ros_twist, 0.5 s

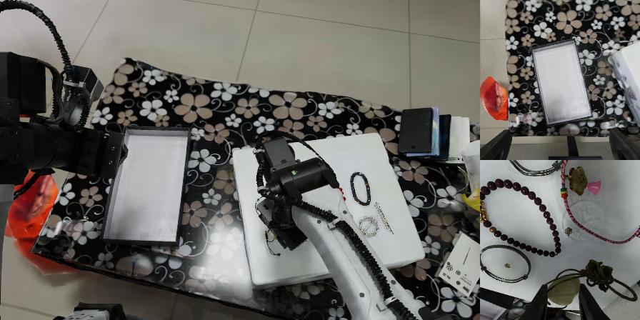R 260 -60 131, -1 1 -100, -65 -76 0, 31. L 274 274 322, 49 1 -87, -1 -100 -2, 94. Camera 63 -19 812, 44 10 -89, 22 -97 0

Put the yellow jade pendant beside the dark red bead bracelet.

right_twist: {linear: {x: 0.000, y: 0.000, z: -0.003}, angular: {x: -0.01, y: 0.00, z: 0.00}}
right_gripper: {position: 0.026}
left_twist: {linear: {x: 0.000, y: 0.000, z: 0.000}, angular: {x: 0.00, y: 0.00, z: 0.00}}
left_gripper: {position: 0.094}
